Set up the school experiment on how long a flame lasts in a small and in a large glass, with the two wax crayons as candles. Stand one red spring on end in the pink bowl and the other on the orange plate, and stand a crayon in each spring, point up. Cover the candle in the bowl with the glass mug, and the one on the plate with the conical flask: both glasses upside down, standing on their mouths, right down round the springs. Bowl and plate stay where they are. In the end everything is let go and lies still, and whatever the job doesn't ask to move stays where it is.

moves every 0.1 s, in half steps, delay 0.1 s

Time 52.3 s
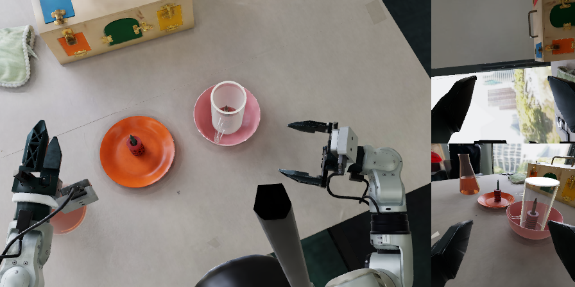C573 R529699311402505521522502598082e574701253 L432665305506496600478597506082e434657214

L409506419514506589500
L419534416517508588500
L428552414521510587500
L446578416524514591500
L459596414524514592500
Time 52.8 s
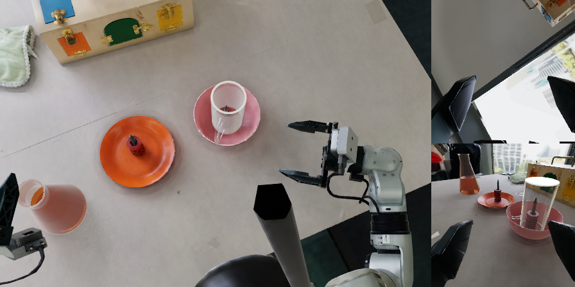C573 R529699311402505521522502598082e574701253 L417672288520485597428565525082e435657211

L479616419517510592500
L489626420509506592500
L495616433500500576500
L495598446495496564500
L494566460493496546500
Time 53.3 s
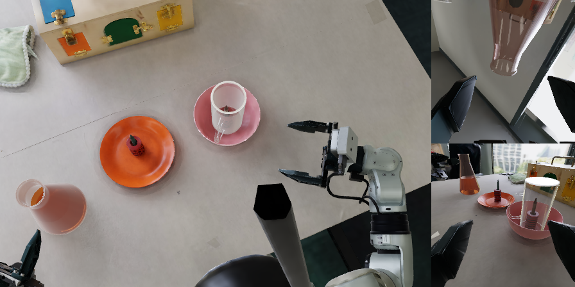C573 R529699311402505521522502598082e574701253 L417696275533489594408515535082e434674212

L496550469493496533500
L492528478492496518500
L491518484492496510500
L489510488492496506500
L489508488492496506500
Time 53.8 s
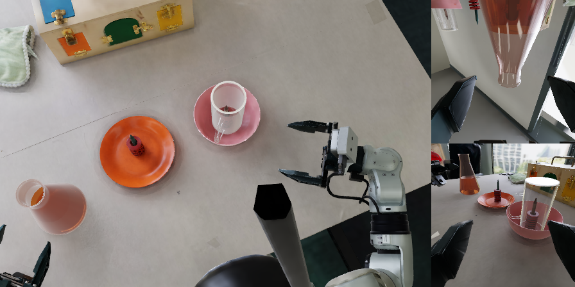C573 R529699311402505521522502598082e574701253 L418701272534493594406504534082e435679212

L489508488492498506500
L489506488494498506500e503502491
L491506490494498504500e503504491
L495502496
L496498501
